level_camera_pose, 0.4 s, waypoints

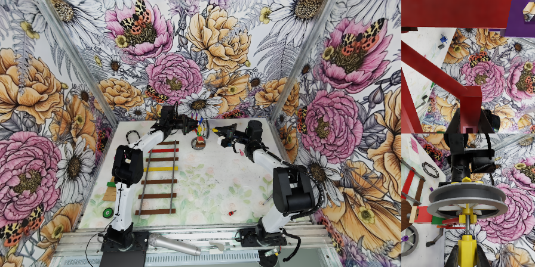R 79 620 529, -90 8 43, 11 -91 40, 19. L -15 667 617, 95 22 24, 11 -91 39, 16. Camera 885, 0 77 63, 100 0 0
R520655382410508543511409540019 L496667404595522524511409539016

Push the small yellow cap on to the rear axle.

R521656383411509545511409540000 L496667404595522523512409539000
